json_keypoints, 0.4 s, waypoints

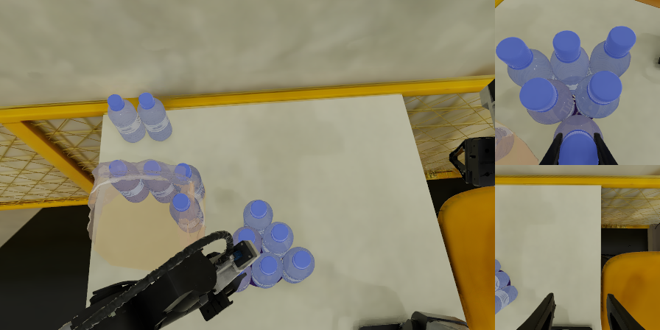R 273 -353 307, 46 0 -89, 0 -100 0, 51. L 151 29 148, 33 -62 -71, -89 -46 0, 30. Camera 68 14 821, 39 -3 -92, -7 -100 0
{"right": {"points": [217.5, -352.9, 413.1, 273.0, -317.6, 306.6, 273.0, -388.8, 306.8]}, "left": {"points": [111.0, 103.8, 233.1, 128.3, 17.5, 147.8, 172.7, 40.8, 148.0]}}

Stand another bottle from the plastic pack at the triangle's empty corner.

{"right": {"points": [217.4, -352.9, 413.0, 272.9, -317.5, 306.5, 272.8, -389.3, 306.8]}, "left": {"points": [110.9, 103.6, 232.1, 118.0, 13.2, 145.6, 182.1, 46.8, 145.9]}}
